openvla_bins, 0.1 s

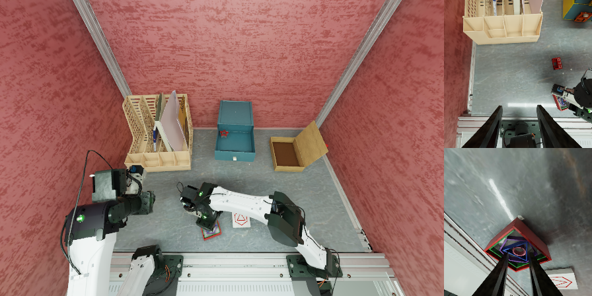R -51 326 712, -1 73 68, 42 -62 67, 30. L -268 178 579, -1 14 99, 100 -1 1, 56. Camera 799, 1 -63 -78

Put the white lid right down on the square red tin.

128 124 123 129 126 129 80 128 128 128 128 128 128 154
